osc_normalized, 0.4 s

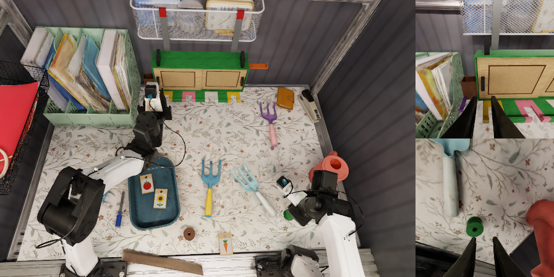R 179 -357 79, 23 -6 -97, 61 -77 19, 26. L 533 112 243, 100 -3 0, -3 -100 0, 26. Camera 12 -1 908, 46 -7 -89, -4 -100 5

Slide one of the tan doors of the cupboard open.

[0.002, -0.003, 0.003, 0.005, -0.005, -0.009, 0.45, 0.000, 0.000, 0.000, 0.000, 0.000, 0.000, 0.45]
